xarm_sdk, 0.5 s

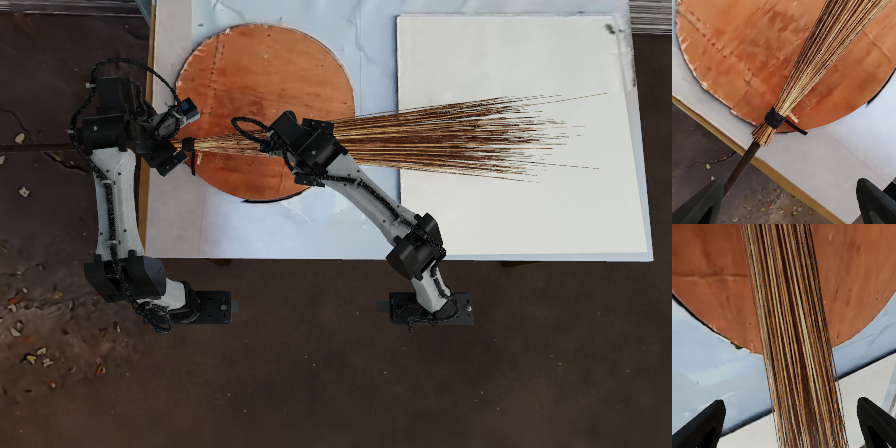R 352 -3 164, 38 -6 -92, 91 -12 39, 94. L 352 306 217, 28 -24 -93, -80 -59 -9, 94. Camera 8 18 1278, 16 -6 -99, 0 -100 6
right.set_servo_cartesian([351.7, -3.1, 164.4, 157.3, 0.7, 82.2])
right.set_gripper_position(850)
left.set_servo_cartesian([352.2, 305.7, 217.1, -174.8, -21.0, -55.3])
left.set_gripper_position(846)

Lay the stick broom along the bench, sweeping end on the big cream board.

right.set_servo_cartesian([366.0, 15.3, 144.5, 156.2, 4.3, 89.0])
left.set_servo_cartesian([335.2, 322.0, 228.9, -173.2, -18.2, -52.2])
left.set_gripper_position(849)
